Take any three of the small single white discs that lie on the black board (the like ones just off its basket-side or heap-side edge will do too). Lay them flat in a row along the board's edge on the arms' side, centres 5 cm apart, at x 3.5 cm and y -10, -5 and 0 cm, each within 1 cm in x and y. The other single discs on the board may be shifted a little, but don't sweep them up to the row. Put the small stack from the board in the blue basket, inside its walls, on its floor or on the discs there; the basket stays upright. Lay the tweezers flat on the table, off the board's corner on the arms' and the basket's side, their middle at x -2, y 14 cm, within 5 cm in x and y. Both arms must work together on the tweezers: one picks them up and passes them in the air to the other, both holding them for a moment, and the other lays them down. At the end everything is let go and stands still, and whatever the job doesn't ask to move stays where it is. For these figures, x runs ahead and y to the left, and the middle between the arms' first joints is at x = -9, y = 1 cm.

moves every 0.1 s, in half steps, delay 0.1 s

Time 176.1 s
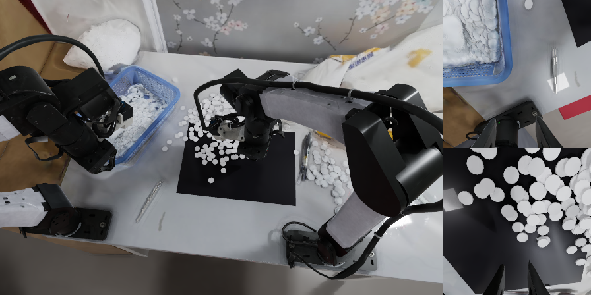C563 R520668330501600499534500594022 L435644315504600505580500439039

R491518509498512502500 L502492502
R493522507 L500496502
R496524502
R500528498
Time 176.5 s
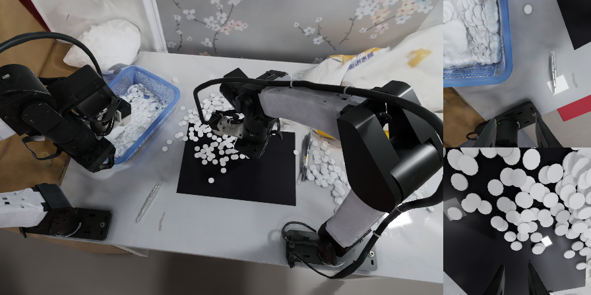C563 R518669332499600501541499591022 L435643315506600506580499440039

R503530494494500497500
R503528494496500497500
R503522494496500497500
R502518496496500497500
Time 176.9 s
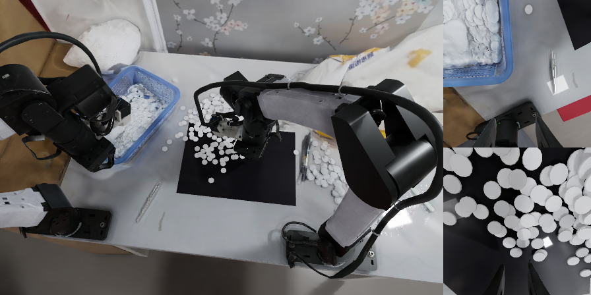C563 R518672332499600501541499591022 L435643315506600506580499440039

R502514496496500497500
R502514496496500497500
R502514496
R502514496
R500510498
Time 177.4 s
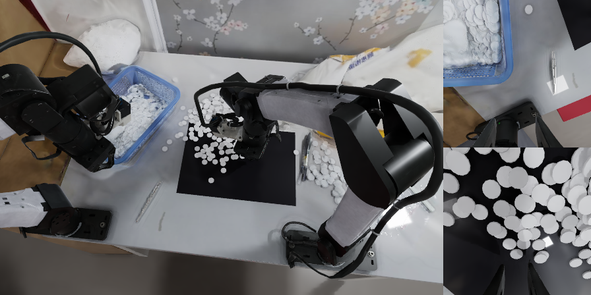C563 R518673331499600500541500591022 L435643315506600506580499440039

R500506498
hold
hold
hold
